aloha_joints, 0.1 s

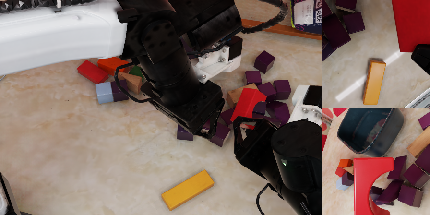R joints 62 64 27 7 24 63, 220 -41 138, 74 50 -46, 7 -73 -68, 28. L joints -48 89 76 -61 10 -18, 201 35 155, 5 -33 -94, -53 -81 25, 49. Camera -128 10 699, 53 13 -84, 24 -97 0
[-0.837, 1.550, 1.334, -1.071, 0.183, -0.308, 0.52, 1.074, 1.125, 0.475, 0.127, 0.421, 1.102, 0.30]

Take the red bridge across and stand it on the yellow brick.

[-0.785, 1.551, 1.452, -1.183, 0.278, -0.295, 0.53, 1.232, 1.233, 0.406, 0.355, 0.612, 1.305, 0.18]
